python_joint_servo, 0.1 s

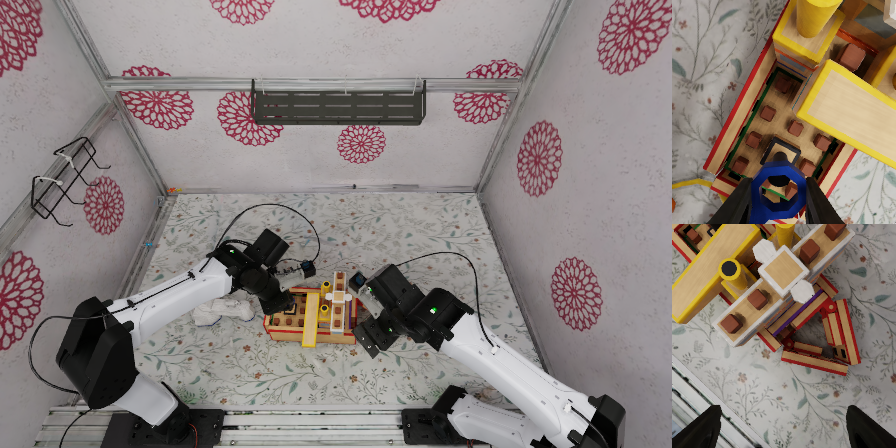R joints 43 60 56 -60 -1 0, 173 -139 172, 32 31 -90, 69 -72 0, 91. L joints -37 92 68 -49 9 26, 260 69 115, 15 -31 -94, -91 -42 -1, 38. Camera -130 -65 890, 63 1 -77, 0 -100 -1
right.servo_j([0.752, 1.049, 0.976, -1.055, -0.012, -0.002])
right.gripper.move(0.091)
left.servo_j([-0.648, 1.602, 1.192, -0.855, 0.165, 0.451])
left.gripper.move(0.038)

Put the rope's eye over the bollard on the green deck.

right.servo_j([0.752, 1.049, 0.976, -1.057, -0.012, -0.002])
left.servo_j([-0.649, 1.617, 1.200, -0.851, 0.173, 0.468])
left.gripper.move(0.000)
